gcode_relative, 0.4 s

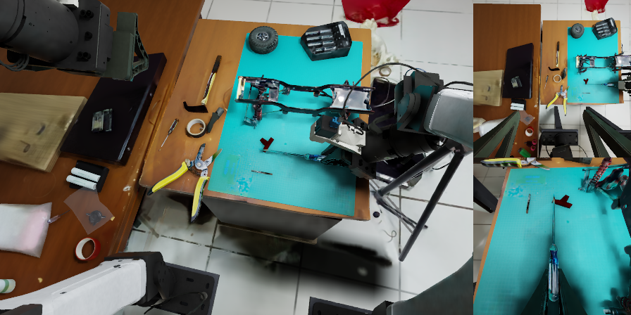R 307 -86 15, -1 66 -75, 100 1 -1, 14. L 271 238 301, 46 2 -89, 2 -100 -1, 92. Camera 62 -2 559, 36 17 -92, 21 -97 -10

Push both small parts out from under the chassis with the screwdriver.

T1 G91 G1 X0.3 Y-1.2 Z11.2 A2.1 B0.3 C-3.5 S0.0
